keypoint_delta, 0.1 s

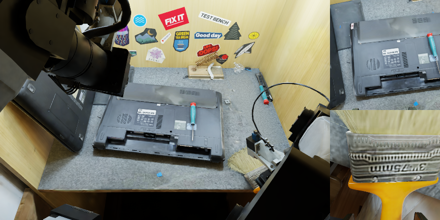R 257 514 188, 9 100 1, 89 -8 45, 56. L -91 288 312, 14 80 58, 97 0 -23, 46. Camera 550, 1 77 64, 100 -1 0

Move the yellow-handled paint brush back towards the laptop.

R502516499502499503494500497 L500500500504500499495501501
